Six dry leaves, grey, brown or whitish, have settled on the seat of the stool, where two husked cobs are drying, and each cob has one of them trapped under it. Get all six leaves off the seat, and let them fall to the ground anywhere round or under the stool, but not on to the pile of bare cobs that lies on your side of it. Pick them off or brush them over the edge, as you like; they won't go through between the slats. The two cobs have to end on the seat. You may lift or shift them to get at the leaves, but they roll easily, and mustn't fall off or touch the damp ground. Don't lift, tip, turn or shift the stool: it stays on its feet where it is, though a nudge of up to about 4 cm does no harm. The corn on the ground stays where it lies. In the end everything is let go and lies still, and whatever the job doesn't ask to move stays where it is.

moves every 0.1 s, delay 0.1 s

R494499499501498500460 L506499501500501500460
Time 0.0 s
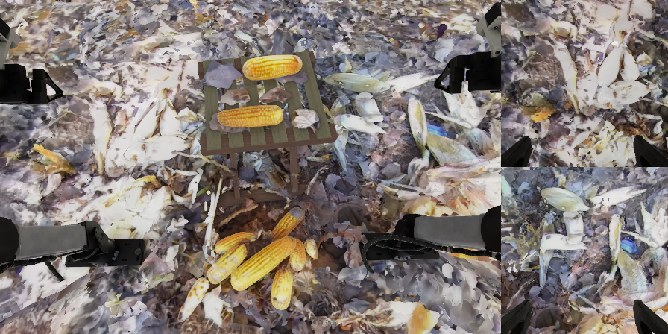C565 R608605345501586550600498500093 L388604342498586550600501502093

R488499497501497501460 L512499502501503500460
R474497493502493501460 L526498504502506499460
R462496489504490502460 L536496505503507498460
R465495488504490502460 L534496503503506498460
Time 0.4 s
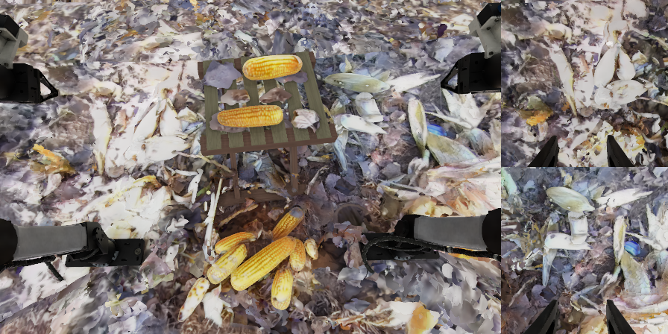C565 R601605345497586551600499508026 L395605343502586551600501494026

R465494487505491502474 L534494503504505498474
R463494489505491503491 L535493503505505498492
R457496489504489503500 L540492504505505498500
R469496491504493503500 L531493503505504498500
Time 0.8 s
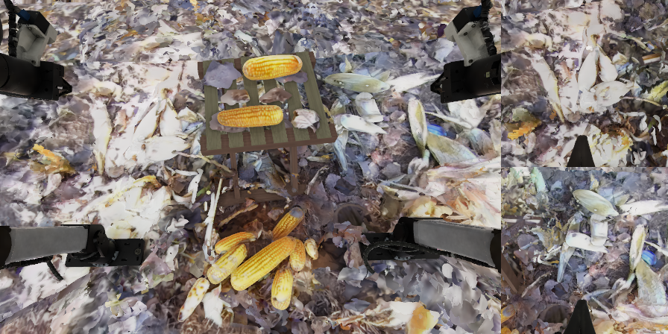C565 R588604341487583554597501522000 L409604345509584553599500483000

R470495491504494503500 L529493504505503497500
R468495491504493502500 L531493505505503497500
R459494490505490503500 L538493506505505497500
R470495492504494502500 L531494505504504498500
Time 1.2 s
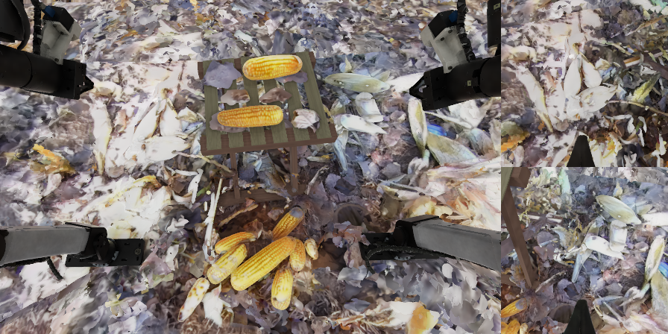C565 R576602337478581555594502535000 L421602346516582555597499474000

R472495492504495503500 L530495508503503498500
R469494492505494503500 L533494510504504498500
R462493490505492503500 L540491511505506497500
R471494493505494502500 L532489509505505497500
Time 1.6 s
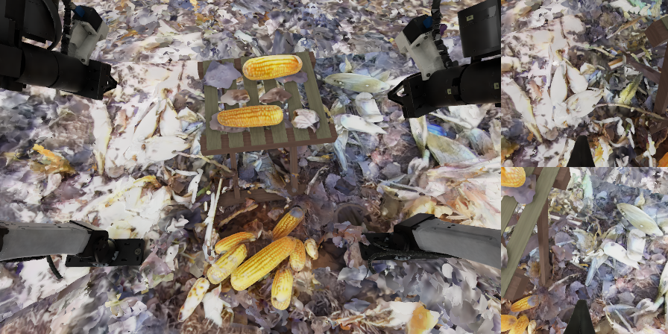C565 R564602334470579554589503545000 L432603347521582554594499466000

R472493495505495503500 L531487509506504497500
R469493495505494503500 L534486509506505497500
R460493493506491503500 L541486510507506497500
R469495496504494502500 L534488509506505497500
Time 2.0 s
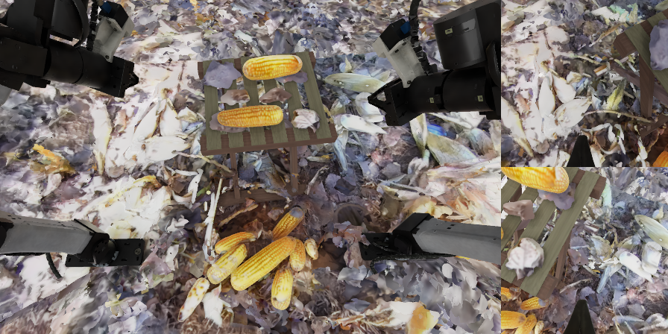C565 R553600330462576553583502555000 L444601349527579555591499458000

R469495497505495503500 L533489510505505497500
R466494497505494503500 L535487510506505496500
R459491493506491504500 L542486511506507496500
R468493497505494503500 L534489508505506496500
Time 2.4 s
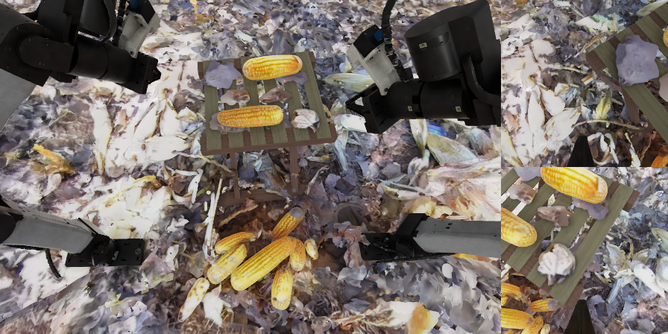C565 R542599327456573551577502564000 L456600351533577555587499450000

R472492499505495503500 L534488509505506496500
R475489499505496504500 L536487508506506496500
R472488497505494504500 L545485509506508496500
R478488498505496504500 L537488507505507497500
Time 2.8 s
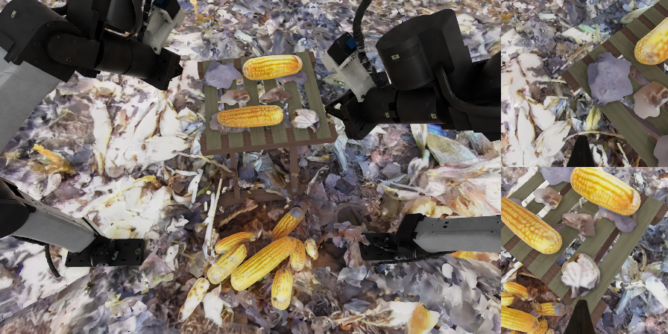C565 R533599325451572549571501570000 L468599352539574554583499444000

R485489500504498504500 L533490508505506497500
R491490501504499503500 L529490506505506497500
R492491501503500503500 L530488506505507497500
R493491501503499502500 L530489505505507497500
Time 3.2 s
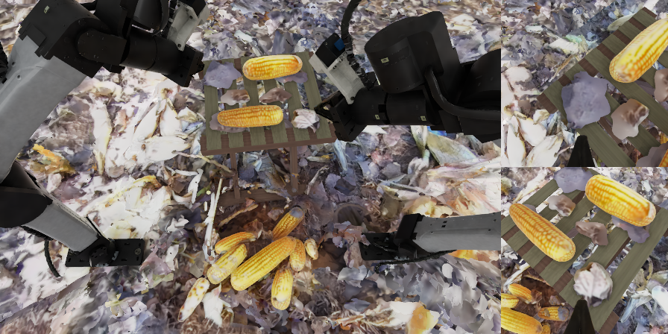C565 R530599325449570549569500572000 L477598354543572554579499439000

R493492501503499502500 L525491504504506498500
R495492501503500502500 L520492503503505498500
R496492501502500502500 L517491502503504498500
R497493501 L514492502503504498500
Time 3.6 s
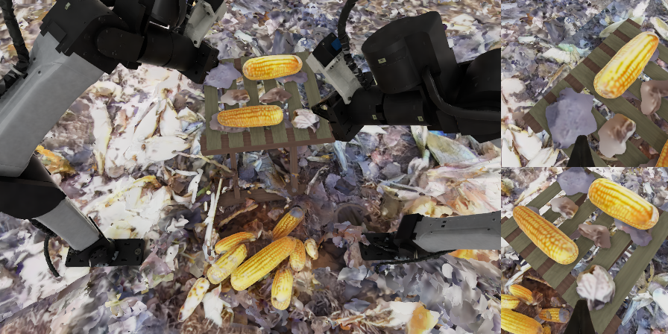C565 R529598325448570549569500573000 L483597356546571554576500435000

R498493501 L513493501502504498500
R498494501 L514494502502504499500
R498494501 L515494502502504498500
R498496501 L513495500502504499500
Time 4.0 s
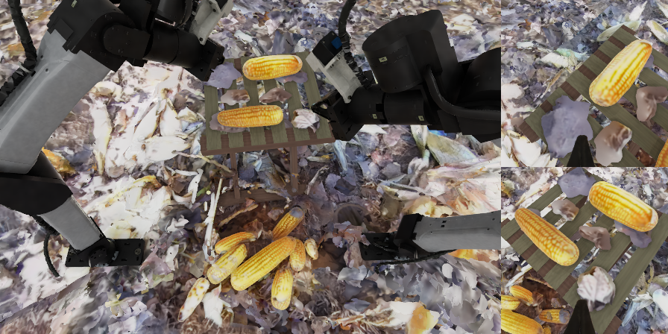C565 R528597325447569550569500573000 L486596357547569554575500434000

R499498501 L508497499501503499500
L506495499
L505495499
L505495499
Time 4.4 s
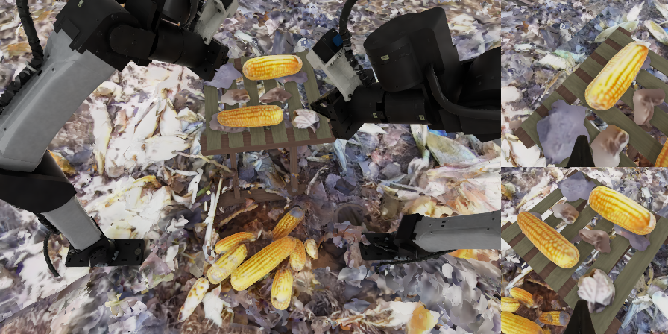C565 R528596325447568550569500572000 L487597356548570554574501433000

L504495499
L504496500
L503498500
L502499500
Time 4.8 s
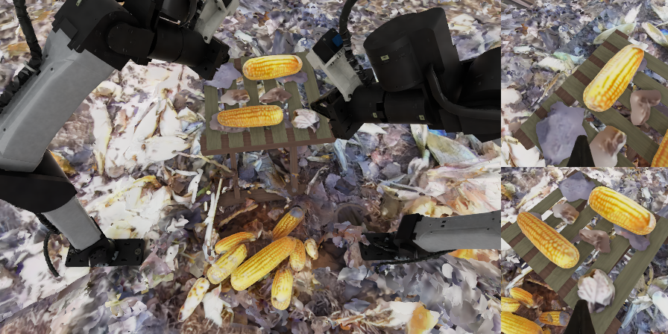C565 R528596325447568550569500572000 L488595356549569554574500432000

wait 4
R497505500 L502502500500502500500
R493510500 L504504500500504500500
R486523499 L508511499500509500500
R480534499500501500500 L511518498500512501500
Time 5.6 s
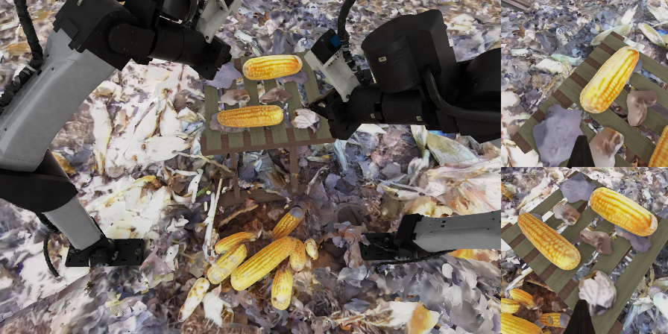C565 R526599325447568550569500573000 L490595356552568552571500429000

R481537499 L511528497499513501500
R483532501501503502500 L510528496500513500500
R490519503502503504500 L505524497502509498500
R495511503502502504500 L500515499503505496500
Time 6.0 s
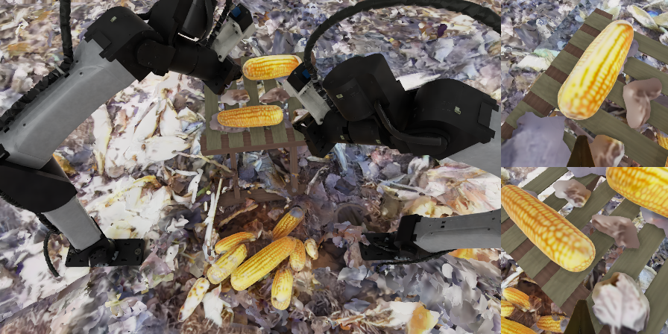C565 R521613324449571549569499573000 L495610355554573541561500421000

R499504503502502504500 L498503500505502495500
R501501501502501503500 L497495501505501494500
R506500504502501503500 L497498501504500496500
R510501507 L495500501502500497500
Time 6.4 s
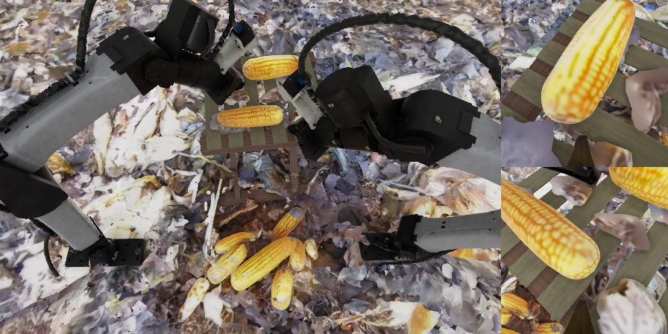C565 R520614325448569550569499572000 L495613355558570542559500419000

R518500514 L491500503
R523500519 L488501506
R527500522 L481502511
R528501522500497500500 L475502515
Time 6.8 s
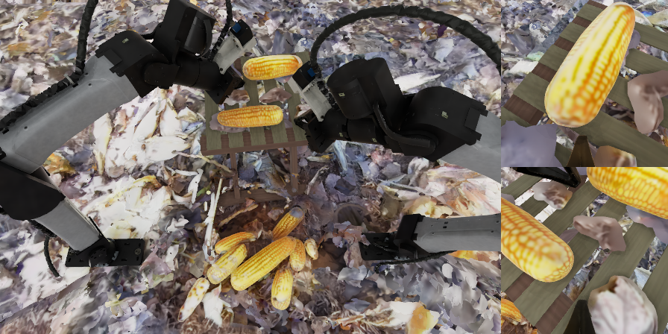C565 R526614332449568553572500569000 L495613356560568543558500419000

R527501521500495500500 L471502518
R526501520500494500500 L469502519
R525501519500494500500 L469502518
R524501519500493500500 L471503517
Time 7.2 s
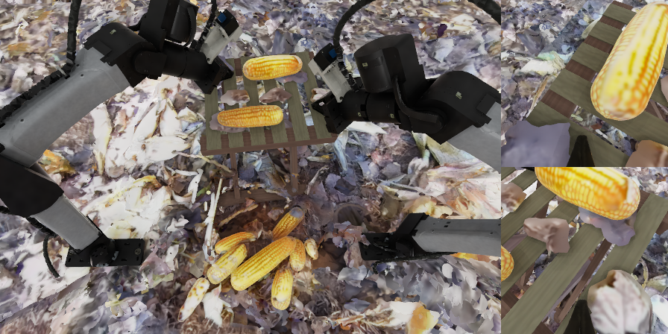C565 R536614342451568554574500567000 L487613364559567545560500420000

R521496516500493500500 L472503517
R518491515500493500500 L472503517
R507484509500491501500 L473503518
R499479503500489501500 L475504518498502501500
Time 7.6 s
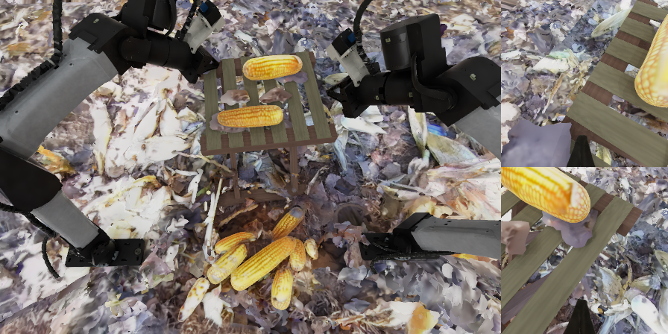C565 R543612350450567554573500568000 L478612371559567545561501421000

R485482495500484502540 L476504517498502501500
R476488490500480503540 L475504517497502501500
R466496486500476504540 L476501516497501502500
R459500484501473505518 L477498514497501502500
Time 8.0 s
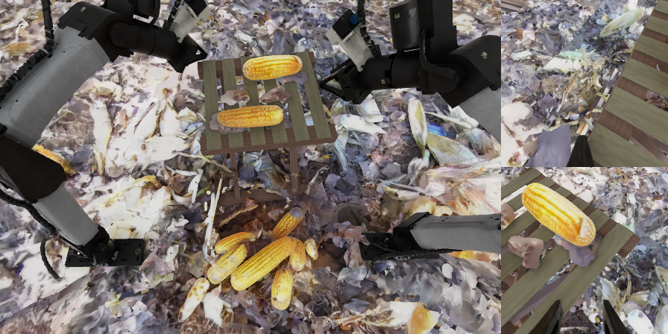C565 R538607350441565548564500577046 L470612379559567546561501421000

R454498483502471506511 L484489505497503501500
R452494484504471508500 L490481497497505500500
R460491487505475508500 L500480480497510499540
R467490488504479507500 L508483466496514498540
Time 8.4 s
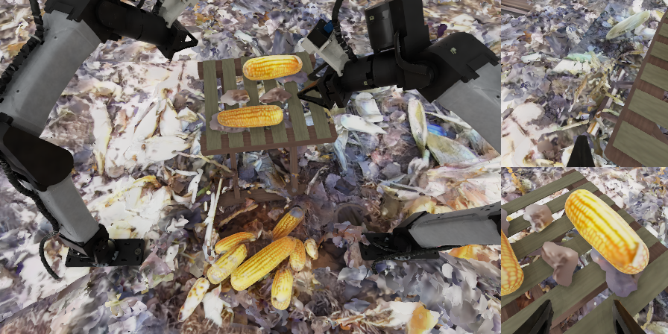C565 R525609347429562532543502590056 L468604382561565546558503419014

R479491490503485506500 L508494468495512499540
R487491492503490505500 L511495462496513498520
R493494492502493503500 L516492456499515496513
R494495493501494502500 L519491449500518495500
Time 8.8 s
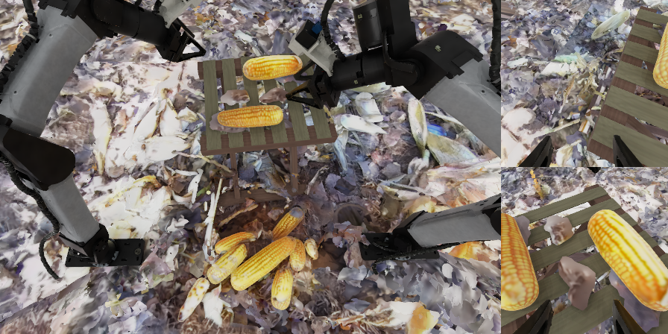C565 R520607346424558528535501594056 L471605375566567535548499412058

R496497493500495502500 L520491447501519494500
R496497493500495502500 L520490451503519493500
R496497494500496502500 L519494455503517493500
R497497494500496501500 L514494465502513494500
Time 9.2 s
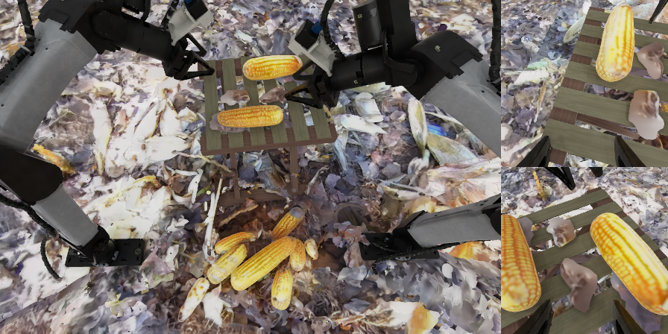C565 R520607346423558527533501594056 L478606360574564523532498405059

R498498495500497501500 L511493470502512495500
R498498496 L509493474502510495500
R499499497 L507495474501509496500
L506496475501508496500
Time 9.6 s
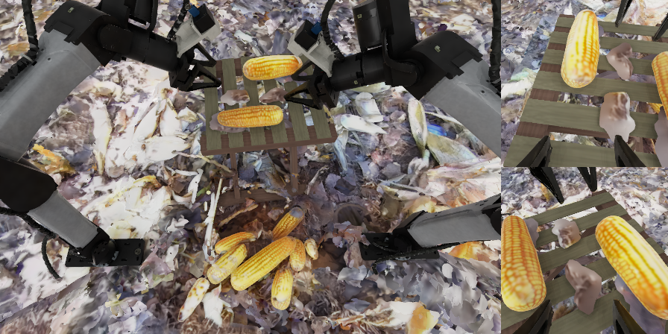C565 R519606345422557525531501595056 L483606354577561516522498402059

L504494479501507496500
L502494481501506496500
L501494484501505497500
L501495484500505497500
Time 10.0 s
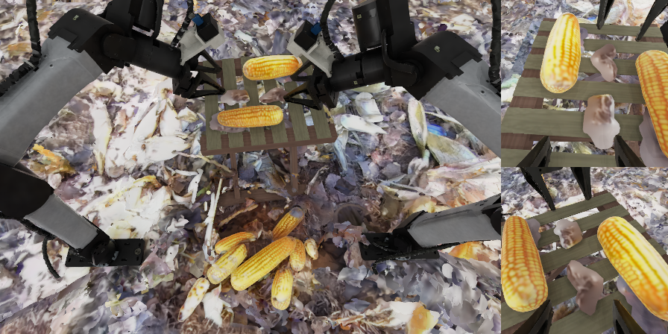C565 R519606344422557524530501595056 L485606351579560513517499401059

L501495484500505497500
L501496482500505498500
L500496484500504498500
L498494486500503498500
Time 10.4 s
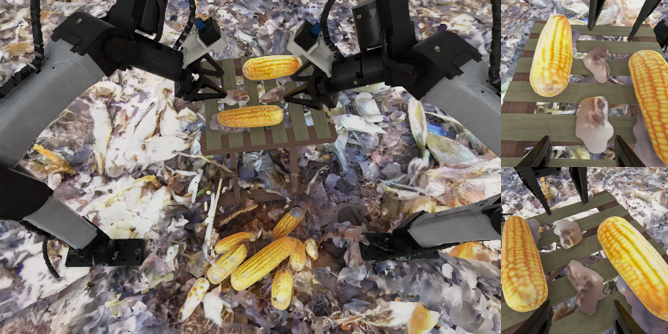C565 R519606344422557524530501595056 L486607348580559510513499401059

L497494489
L496494490
L496494490
L496495490
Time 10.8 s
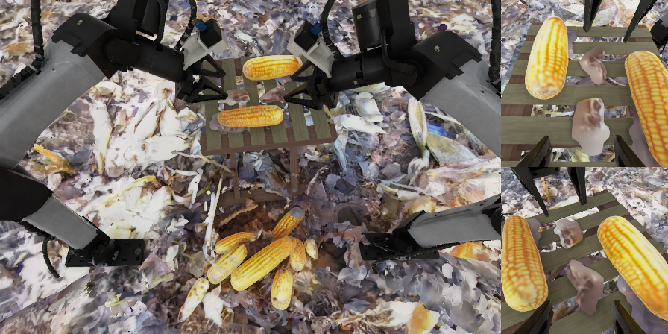C565 R519606344422557524530501595056 L486607348580559510513499401059

L496495491
L498497494
L499500498
L500503500
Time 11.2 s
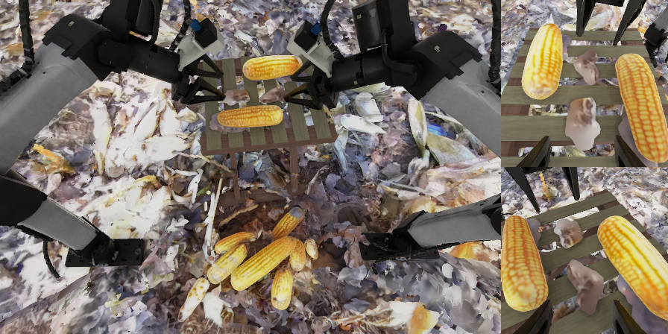C565 R519606344422557524530501595056 L486604345582557509512500401059

L500503500
L499503501
L499503501
L500503501
L500503500
L500502500
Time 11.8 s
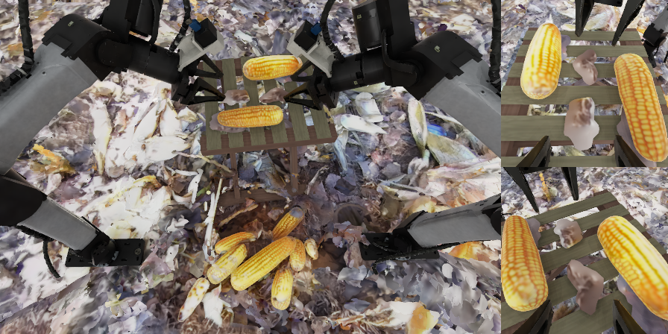C565 R519606344422557524531501595056 L485605345581557509511499401059

L500502501
L500502501
R498502501 L502504501
R497504501 L504506502
R493509502 L508511502
R489514504 L512514503
R487519506 L515516504
R487524508 L515515507
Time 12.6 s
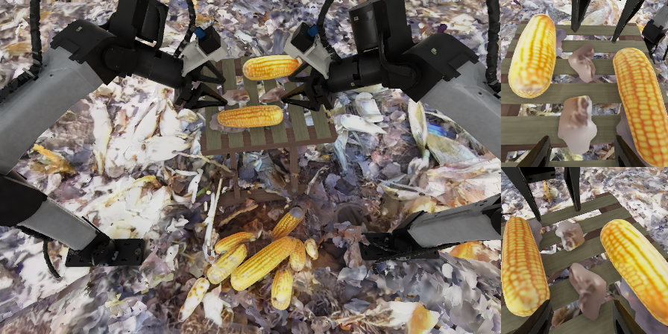C565 R517607344421557524529500596056 L487609344581558506509497400059

R489523510 L513512509502498499500
R490523510 L512511510502497499500
R492521509 L510509509501497500500
R493520508 L508506508501497500500
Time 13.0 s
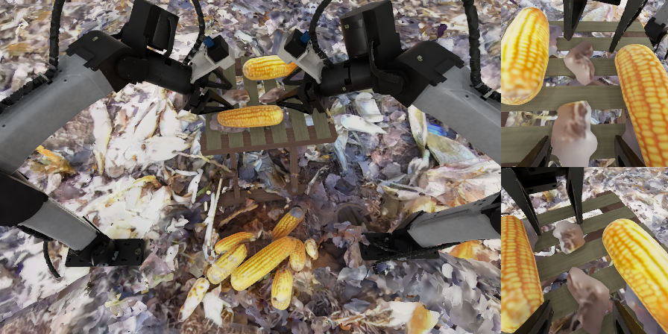C565 R515610345421556525530499596056 L490612344582558506509498400059

R494517507 L506505507
R495517506497500499500 L505504507
R496517505497500499468 L504504506501498500469
R497516504497500499468 L504504506500498500469
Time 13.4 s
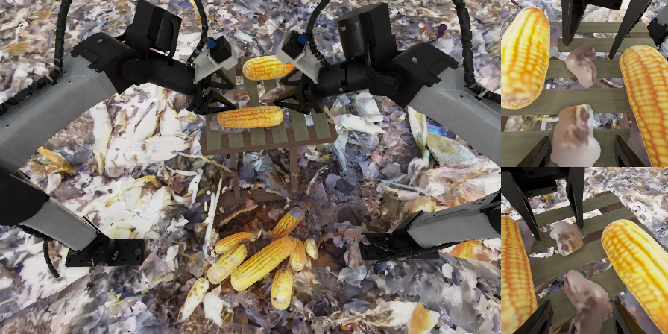C565 R514611346421556525530499595042 L491612345582557507510499400045

R497516504497500499482 L503504505500498500483
R497516504496500499500 L502505505500498501491
R497514503497500499500 L502506504500498501491
R498509502 L502505504500498501492
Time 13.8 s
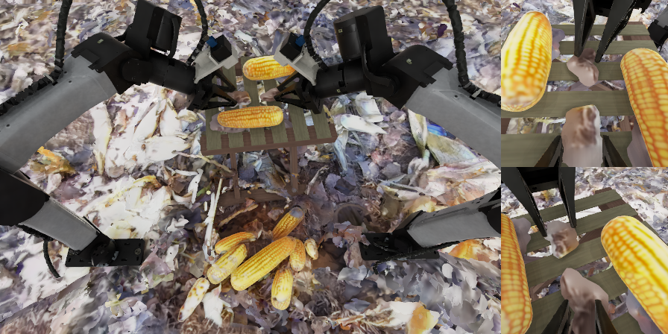C565 R513612346421556525529499596025 L491612345582556508510499401037

R500508501 L501505503
R501507501497501498500 L500505502
R501507500498501498500 L499505502
R501506500 L499505501
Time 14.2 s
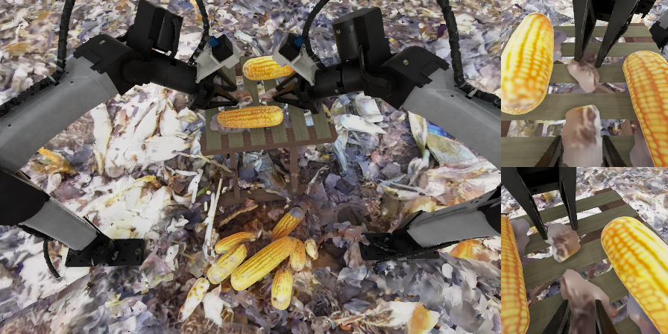C565 R513613346420555525529500596025 L492612346583556509511499401037

R502504500 L498503501
R503503499 L498501500
R506497499 L494495500
R509492498 L490490500
R521487498 L479485498
R531483496 L469480495
R543482498 L456479494
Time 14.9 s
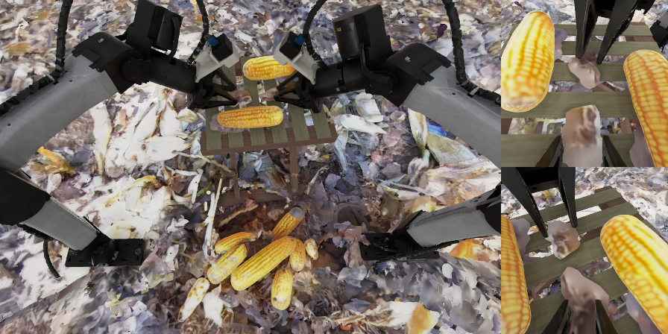C565 R515612347421557523529503596025 L490612346582557508511498401037

R550482497 L447477491
R543478494504498501500 L452477486
R540474491505495503500 L460476481502504498490
R540474490506494503500 L467476478502506496490
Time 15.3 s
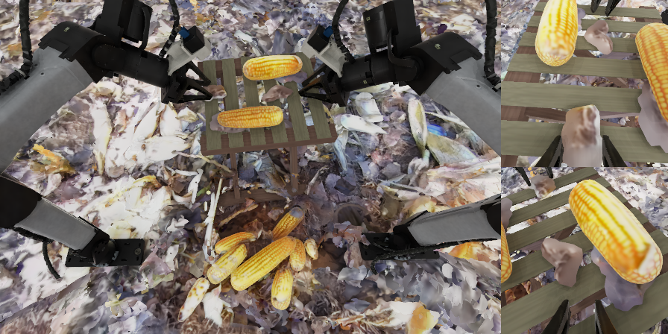C565 R530613350424561524535506594025 L475611349578561512517497402037

R537474491506494503500 L472477479502507495490
R534472490507494504500 L478477481502506495538
R530471488508493504500 L484477481502506495538
R522472487508493504540 L492477482503506494525
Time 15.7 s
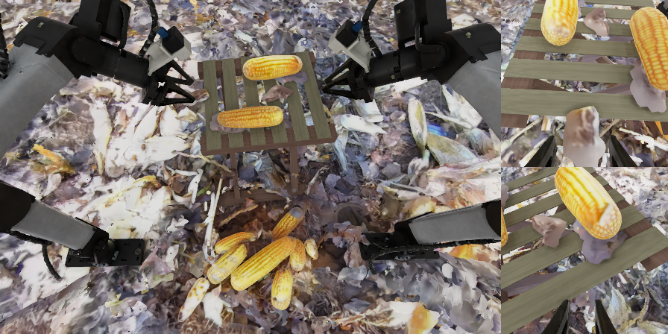C565 R543612352424561524535507593025 L467611347578562510516496401073

R513474487508494504540 L497475484504505493500
R502476486507493503532 L509473491504504492500
R496476486507494503511 L519471495503504492500
R487475484507493503489 L531469503503503491489
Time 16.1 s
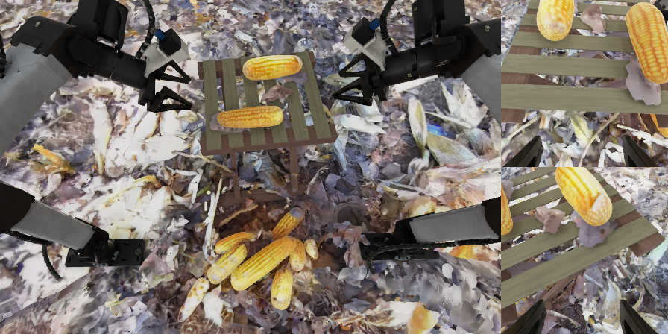C565 R547611351424560522533507594074 L468610347578562509515495401074

R480475483507491503484 L540469509502503490489
R474475481507490503490 L542471514502501490493
R469474480507490503500 L541472516501500491500
R464477480505490502500 L541469517502499491500
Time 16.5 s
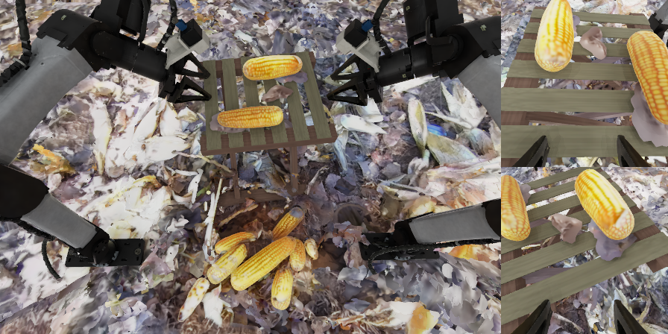C565 R540609346421560516524505597058 L481609351581559506512493401063

R461477480505490502500 L541468517502499491500
R471479487505493502500 L530471512502499492500
R472480488505494502500 L528472511502500492500
R469479487505493501500 L529472512502500492500
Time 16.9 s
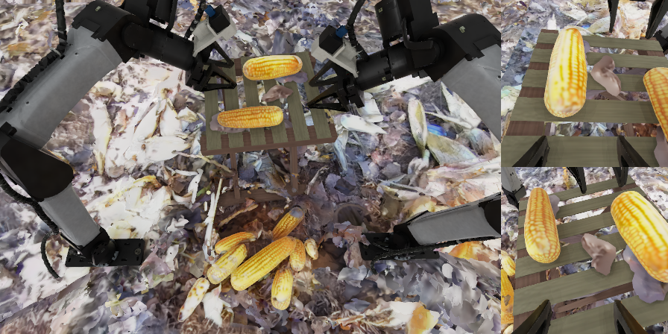C565 R529607340420560508514506599058 L492607356583556506513492401063

R461477484506491502500 L535470514502500492500
R470479487505493502500 L527473508502500493500
R474481488505494502500 L520476504501500494500
R476480490505495502500 L512477501500500495500
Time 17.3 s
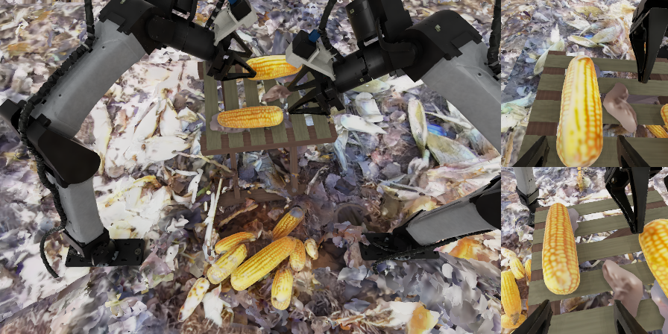C565 R517606336421561501505505600058 L502605361584553507514492401063

R475479488505494502500 L511475502501501494500
R478480489504495503500 L509479499501501495500
R484482490503496502500 L507482497500501496500
R491484493503497502500 L504482495500502496500
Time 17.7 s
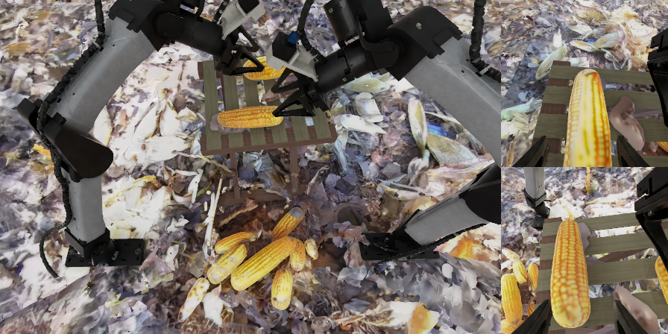C565 R509604333421561496499504600058 L506603364585552508515491401063

R493483493503497502500 L502480495501502496500
R494484493503498503500 L500481494501502496500
R492483492504497503500 L499481493502502496500
R492483492504497503500 L499482493502502496500
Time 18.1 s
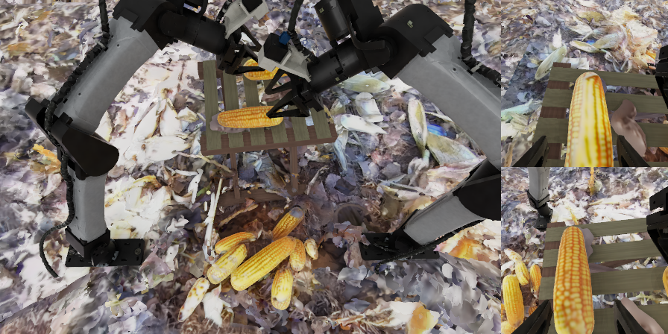C565 R507604332421561494496505600058 L507603364585552508515491402063

R491483493504497503500 L500482494502502496500
R492484494504497503500 L500482494502502496500
R495484494503498503500 L500483494502502496500
R497484495503499503500 L500486494501502497500
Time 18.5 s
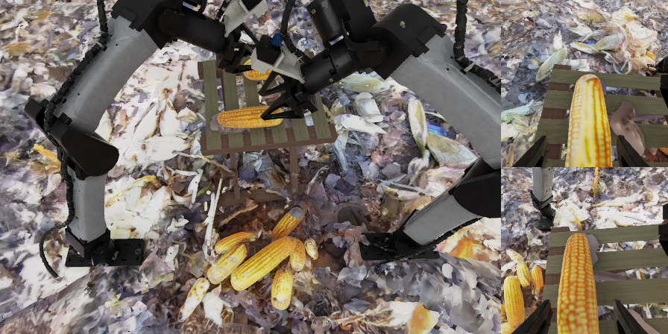C565 R504604331421561492494505600058 L507602364586551508515492401063

R499484495503499503500 L500488494501502497500
R500484496504499503500 L500488495501502497500
R500484496504499503500 L500492496
R500484496504499503500 L499492497
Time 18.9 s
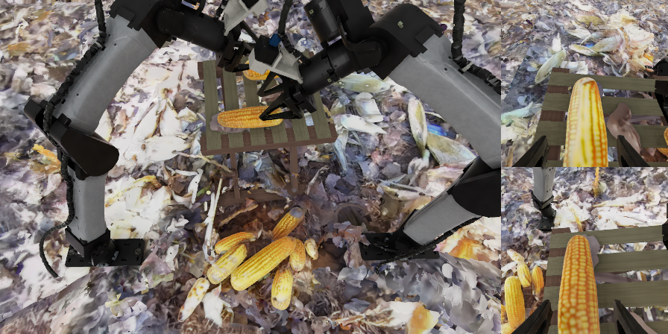C565 R504603331421561492494505600058 L507600363587550507513491401063

R500486496503499503500 L499493498
R501490497 L499494499
R502493498 L499494499
R502494498 L499494499
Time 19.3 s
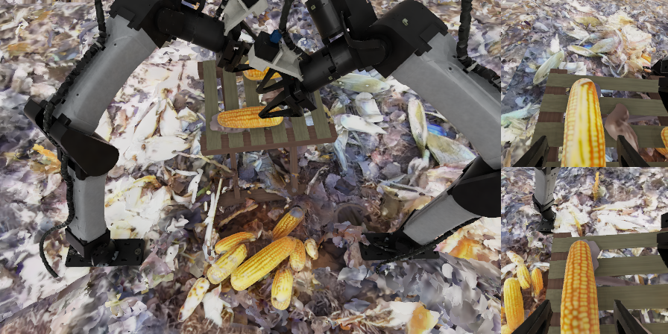C565 R503601330421560493493503600058 L507600363587549506513491401063

R502495498 L499494499
R502496498 L499495499
R502496498 L499497500
R501497499
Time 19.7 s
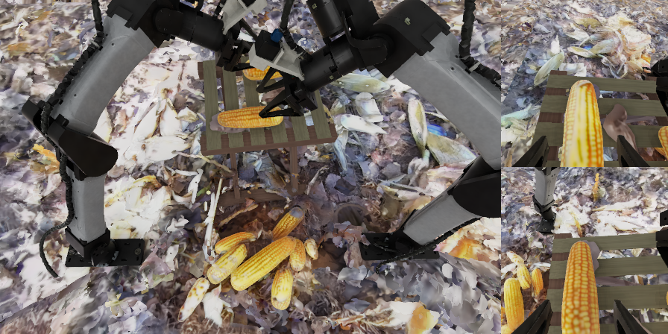C565 R504600330420560493493502600058 L507598363587548507512492401063

L500502501
L500504502
L500504501
L500504501
L500504501
L500504501
L500504501
R505500502500501499500 L502507501
R510499504500502498500 L503510501
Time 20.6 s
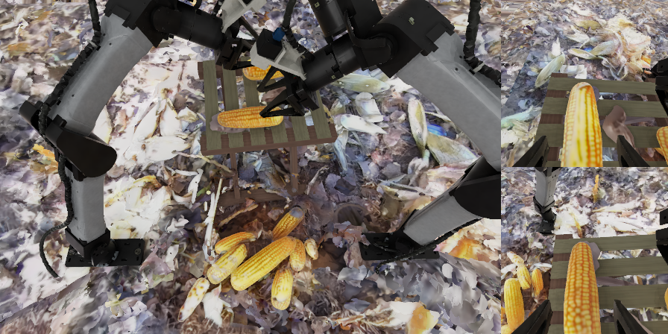C565 R504600330420560494493502600058 L507598363588548507512492401063

R523500510500505495460 L505516501
R535501515500507493460 L507516500
R534502515501507493461 L507508499
R537507514501507492481 L507502500503499498500
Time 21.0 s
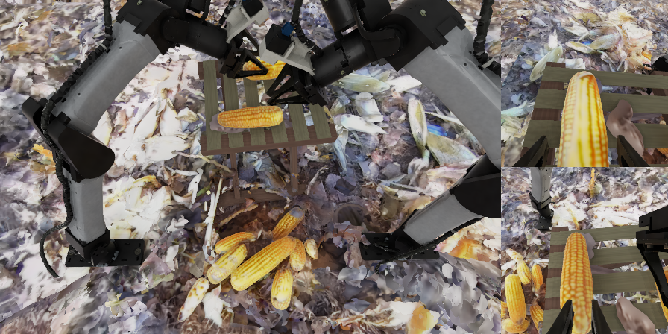C565 R511600334422563497499503600005 L508606362586550505512488401063

R539511513501507492495 L506501501504499498500
R543515516501509491500 L506504501503499499500
R534514512500507492500 L504502502503499499500
R531518510500506491500 L504502502503498499500
